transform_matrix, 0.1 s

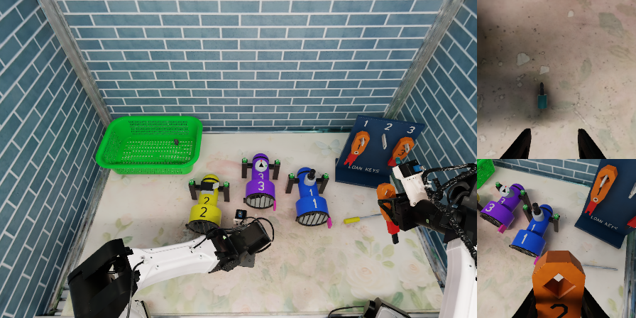R 247 -334 275, 70 26 -67, 34 -94 -1, 40. L 203 37 63, 40 -15 -90, -18 -98 8, 45. Camera -106 45 886, 63 0 -78, -1 -100 0
right matrix: 0.630 0.342 0.698 0.247 0.225 -0.940 0.258 -0.334 0.744 -0.006 -0.669 0.275; gripper: 0.040
left matrix: 0.898 -0.176 0.404 0.203 -0.125 -0.981 -0.149 0.037 0.422 0.083 -0.903 0.063; gripper: 0.045

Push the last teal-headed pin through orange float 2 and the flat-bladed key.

right matrix: 0.650 0.332 0.684 0.245 0.230 -0.943 0.240 -0.341 0.724 0.002 -0.689 0.265; gripper: 0.000
left matrix: 0.897 -0.150 0.415 0.209 -0.137 -0.989 -0.062 0.051 0.420 -0.001 -0.908 0.051
